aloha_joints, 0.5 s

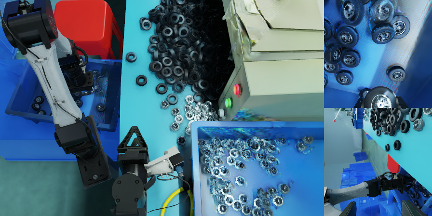R joints 71 90 31 43 0 88, 145 175 148, 33 91 -27, -6 -27 -96, 53. L joints 86 135 53 -10 -1 7, 18 526 -158, -2 -2 -100, 98 -19 -1, 36. Camera 142 -8 744, 14 36 -92, 93 -37 0
[1.501, 2.348, 0.931, -0.180, -0.015, 0.124, 0.39, 1.232, 1.574, 0.541, 0.757, 0.004, 1.531, 0.57]

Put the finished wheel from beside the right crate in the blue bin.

[1.509, 2.534, 1.000, -0.056, 0.001, 0.123, 0.26, 1.246, 1.736, 0.586, 0.931, 0.026, 1.569, 0.56]
